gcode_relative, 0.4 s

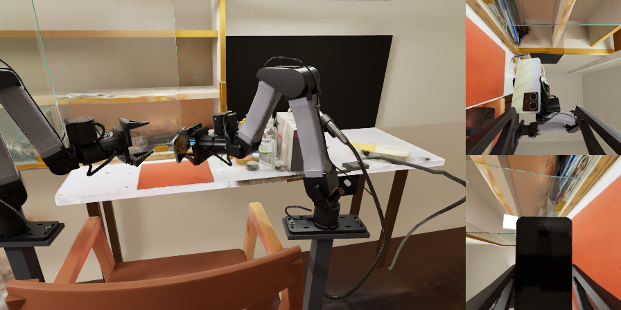R 302 -4 126, 55 82 -16, -3 -18 -98, 79. L 232 101 173, 65 -76 3, 0 4 100, 91. Camera -628 -134 475, 92 -3 -39, -4 -100 0

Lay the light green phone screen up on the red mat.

T1 G91 G1 X7.6 Y2.9 Z-18.5 A-15.0 B-1.3 C4.2 S62.6
T2 G91 G1 X-0.2 Y0.0 Z0.2 A0.0 B0.0 C0.0 S91.7
